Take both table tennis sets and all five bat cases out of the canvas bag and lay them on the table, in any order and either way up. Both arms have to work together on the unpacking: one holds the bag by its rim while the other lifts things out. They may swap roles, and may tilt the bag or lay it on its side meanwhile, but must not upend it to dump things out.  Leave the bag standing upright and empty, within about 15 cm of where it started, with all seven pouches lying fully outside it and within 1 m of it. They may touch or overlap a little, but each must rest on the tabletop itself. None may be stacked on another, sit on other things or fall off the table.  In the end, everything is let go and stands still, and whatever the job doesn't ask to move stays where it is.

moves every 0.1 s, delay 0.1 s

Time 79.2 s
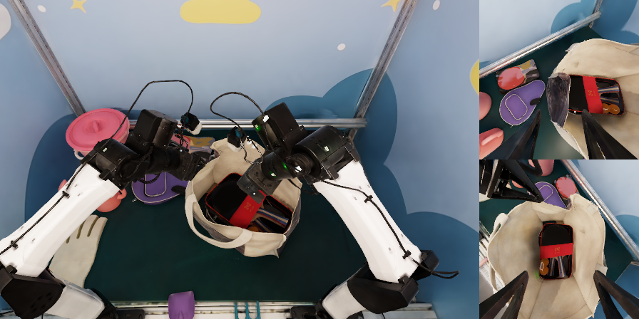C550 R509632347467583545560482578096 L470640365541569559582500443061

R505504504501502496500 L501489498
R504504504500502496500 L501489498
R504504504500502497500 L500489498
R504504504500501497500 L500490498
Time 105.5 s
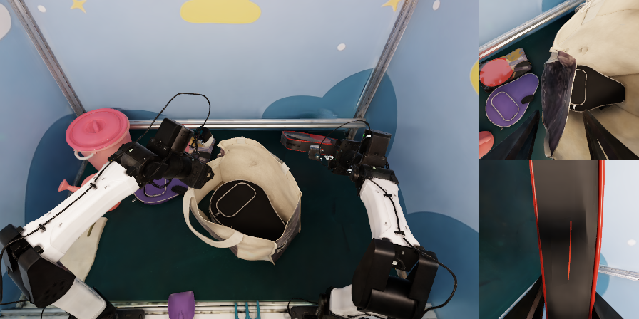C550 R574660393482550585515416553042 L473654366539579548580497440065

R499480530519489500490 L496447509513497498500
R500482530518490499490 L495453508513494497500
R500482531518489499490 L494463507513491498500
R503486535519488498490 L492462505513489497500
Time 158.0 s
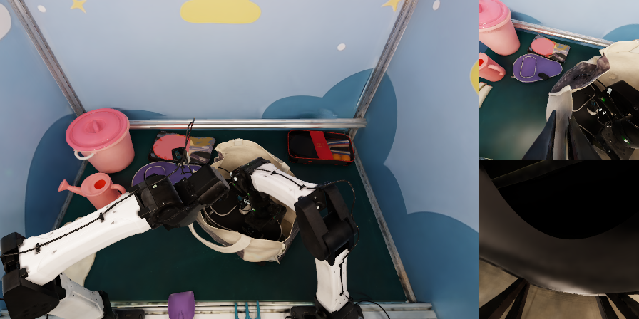C550 R525700338522595477570502571088 L469652351493567574598490518017

R497476488510497510490 L501504499
R495489495505498506490 L501504499
R494500500501498503490 L501504499
R494504501 L500504499
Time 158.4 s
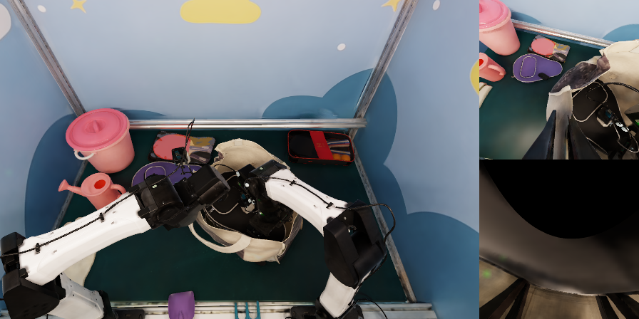C550 R525693335515598486569500573088 L469652351493567574598490518017

R494504501 L501504499
R494504501 L500504499
R494504501 L500504500
R494504501 L500504500
R495504501 L501504499
R496504500 L501504499
R497503500 L501504499
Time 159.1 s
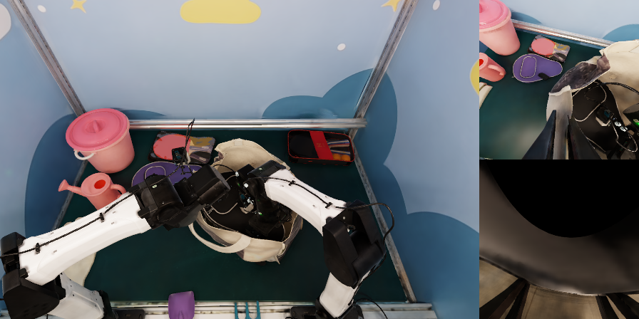C550 R524693335515598486568500573088 L469652351493567574598490518017

R498502500 L501504499
L501504499
L501504499
L501504499
R499498499502500502490 L501504499
R498495498503501503490 L501504499
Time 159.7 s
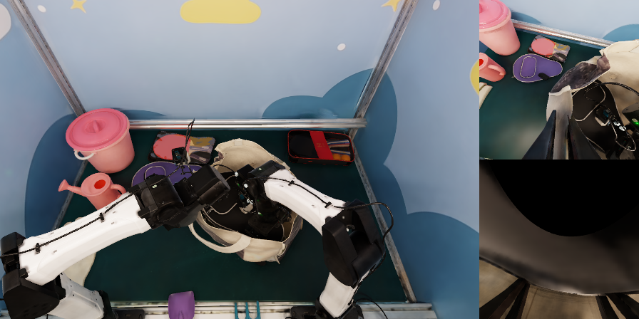C550 R524694335514598486568501573087 L469652351493566574598490518017

R498492497505501504490 L501504499
R497487498507501506490 L501504500
R497484499508502507490 L500504500
R497483500508503507490 L501504500
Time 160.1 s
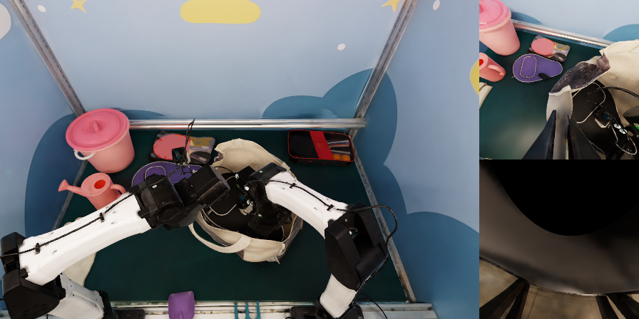C550 R524693334511599489568500574087 L469652351493566574598490518017

R497485499508503506490 L501504499
R497488499506503505490 L501504499
R497488499507503505490 L501504499
R497487500507503505490 L501504499
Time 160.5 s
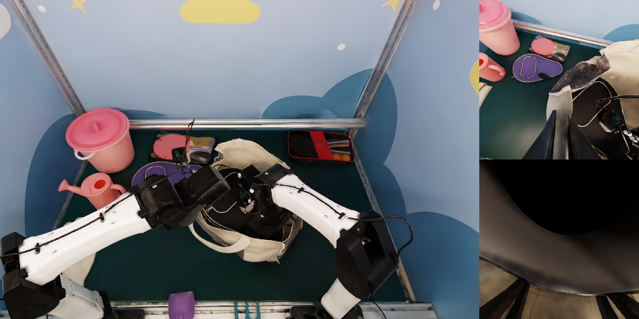C550 R523690333508599493568500573087 L469652351493566574598490518017

R497486500508503506490 L501504499
R497485500508503507490 L501504499
R497485500508503507490 L501504499
R497485500508503507490 L501504499
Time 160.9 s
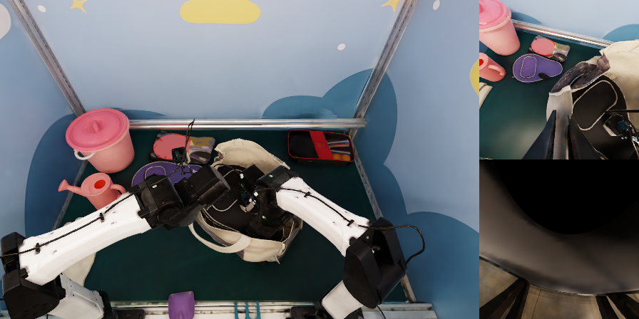C550 R523687333503600498569499572087 L469652351493566574598490518017

R496485500509503507490 L501504499
R496488500507503506490 L501504499
R497488501507503505490 L501504499
R497487503507503503490 L501504499
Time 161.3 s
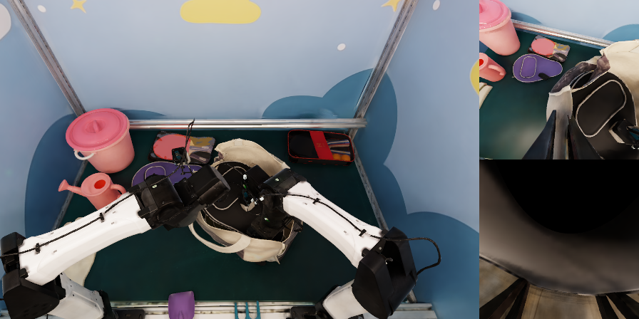C550 R522685332500600503570498571087 L469652351493566574598490518017

R498486502507503503490 L501504499
R498484503507503503490 L501504500
R499482504508503503490 L501504500
R499481505509503503490 L501504499
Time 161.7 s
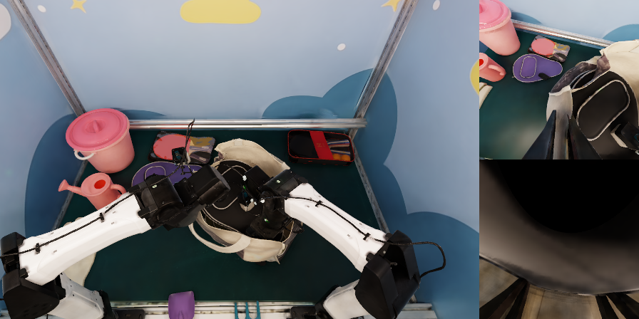C550 R522683331498600504571498571087 L469652351493566574598490518017

R499479505509503503490 L501504499
R500478506510503503490 L501504499
R500477506510503503490 L501504499
R500477506510503502490 L501504499
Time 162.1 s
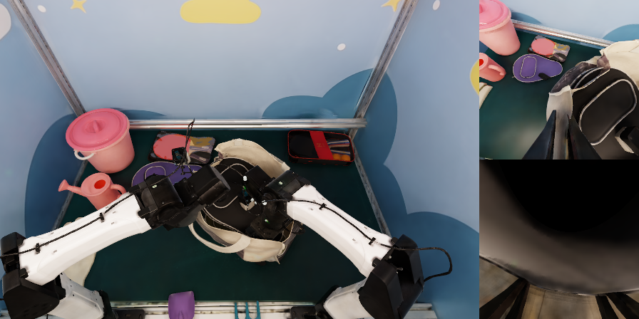C550 R521681331497600508571496570087 L469652351493566574598490518017

R499478506509502502490 L501504499
R500478506508502502490 L501504499
R501479506508502501490 L501504499
R501478506508503501490 L501504499
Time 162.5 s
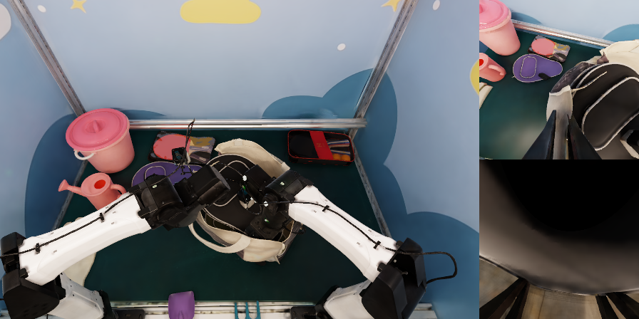C550 R521678331498599511571494570087 L469652351493566574598490518017

R501477506509503501490 L501504499
R500476506509502501490 L501504499
R500475506509502501490 L501504499
R499475506509502502490 L501504499
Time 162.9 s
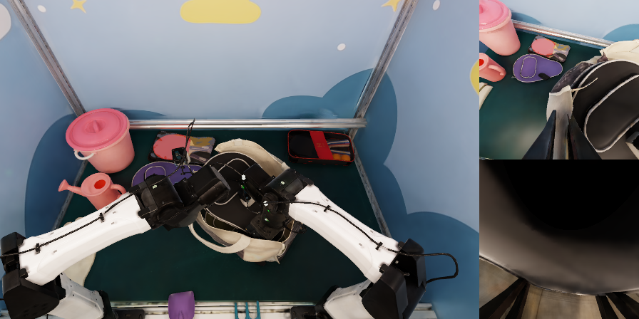C550 R522676332502599514571489569087 L469652351493566574598490518017

R498475505508502502490 L502504499
R498476505508501502490 L502504499
R497475505508501503490 L502504499
R496476505508501503490 L503504500
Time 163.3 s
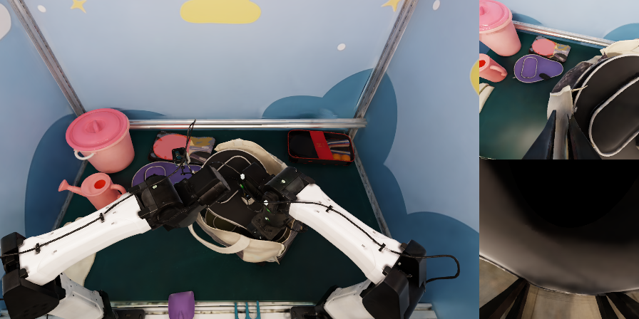C550 R523673332505598517571485568087 L468652351492566575598492518017

R495476505508501503490 L504504500
R494476506508501504490 L504504500
R494475506508501504490 L504504500
R493476506508501505490 L504504500498501498500
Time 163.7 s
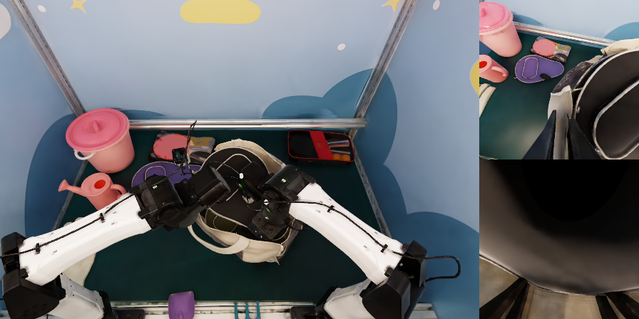C550 R524670332508598519571481568087 L468652351492566575598493517017

R492478506508501506490 L504504500498501498500
R494484505507501505490 L505504500498501498500
R495487504506501505490 L505504500498501498500
R495487504506501505490 L505504500498501498500
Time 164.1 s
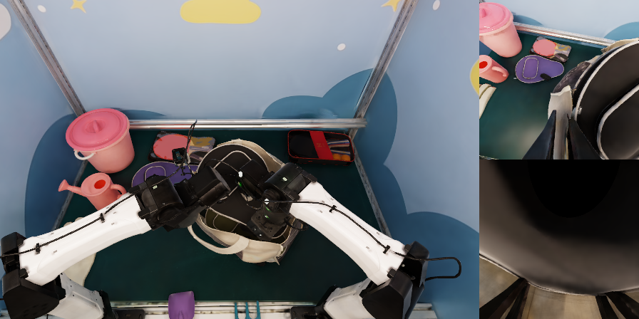C550 R523668332506597521571481568087 L468652351492566575598493517017

R495487504505501505490 L505504500498501497500
R495487504505501505490 L505504500498501498500
R495487504505501505490 L505504500498501498500
R495487504505501505490 L504504500498501498500
R495487504505501505490 L504504500498501498500
R495488504505501504490 L504504500498501498500
R495490504505500504490 L504504499497501498500
R496493504504500503490 L504504499497501498500
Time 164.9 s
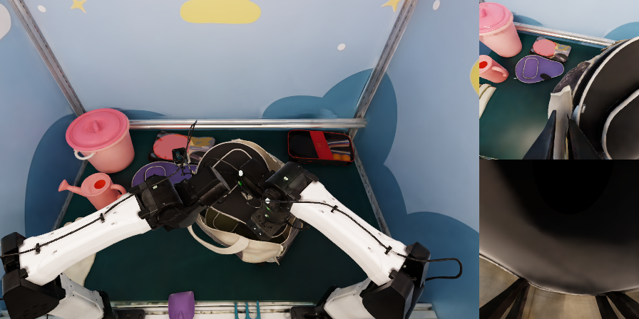C550 R523666332506597523572480567087 L468652351492566575598493517016

R496494503504500503490 L504504500498501498500
R496494503504500503490 L505504500498501497500
R497495503503500503490 L505504500498501498500
R497495503503499503490 L504504500498501498500
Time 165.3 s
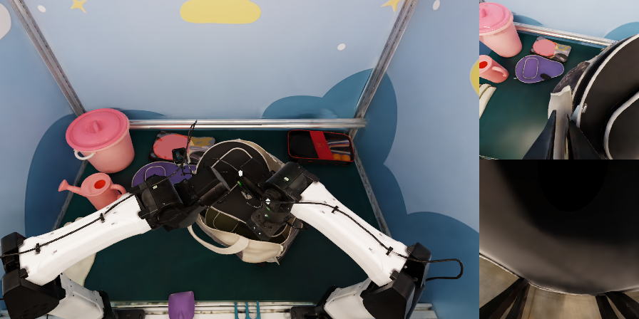C550 R523666333505597524572480566087 L468652351492566575598493517016

R497496503503499503490 L504504499497501498500
R497496503503499503490 L504504500497501498500
R497496503503500503490 L504504500498501498500
R497496503502500503490 L505504500498501497500
R497496503502500503490 L505504500498501498500
R497496503502499502490 L504504500498501498500
R497496503502499502490 L504504499497501498500
R498497503502499502490 L504504500498501498500
R497497503502500502490 L504504500498501498500
R498497503 L505504500498501498500
R499482502504506506490 L504504500498501498500
R501468501506513509490 L504504499497501498500
R501468501506512509490 L504504500498501498500
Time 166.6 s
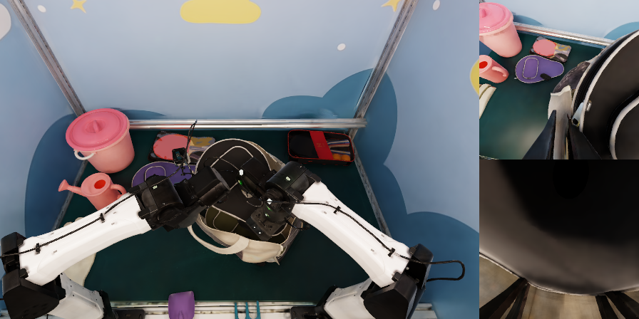C550 R522662333502597526575481563087 L468652351491566575598493517016

R504465500507512509490 L504504500498501498500
R510467497506512507490 L505504500498501498500
R509471498505511505490 L504504500498501498500
R510467499509507506490 L504504500497501498500
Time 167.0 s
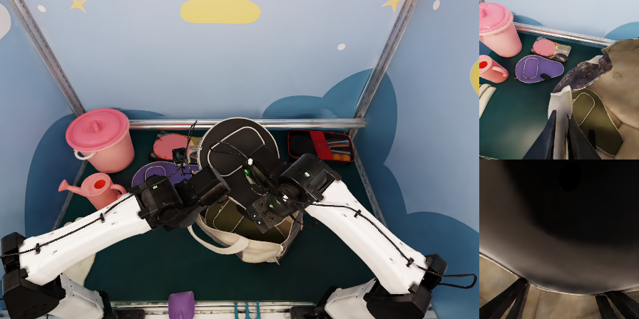C550 R521649334493594534583486554087 L468652351492566575598493517016

R512465500511504505490 L504504500498501498500
R512464502513502505490 L504504500498501498500
R514460506516501506490 L505504500498501498500
R515460510518500506490 L504504500498501498500
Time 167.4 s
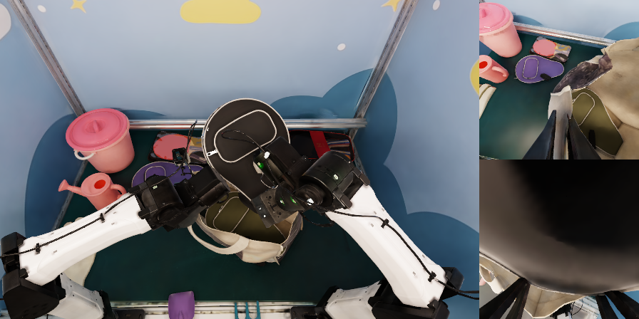C550 R523637333485588545585489551087 L468652351492566575598493517016

R514466512516500504490 L504504500497501498500
R519470523515501502490 L504504500497501498500
R524475533513501499490 L504504500498501498500
R524481536511501498490 L505504500498501498500
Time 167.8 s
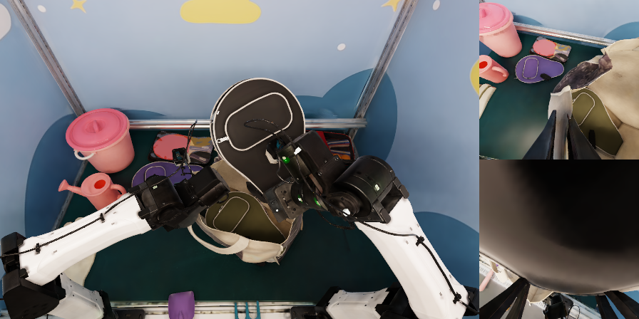C550 R529628336481580556586486549087 L468652351492566575598493517016

R522485537510498498490 L505504500498501497500
R520488539510496498490 L504504500498501498500
R522489543510496498490 L504504500498501498500
R513492536508496498490 L504504499497501498500
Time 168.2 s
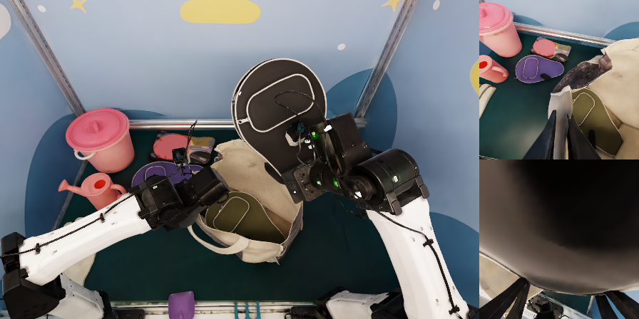C550 R539624345484576563588481545086 L468652351492566575598493517016

R513492537508495498490 L502497501497501498500
R516490539509495498490 L501489502498501498500
R524487544510497499490 L500481503498501497500
R518489536509497499490 L499481502498501497500
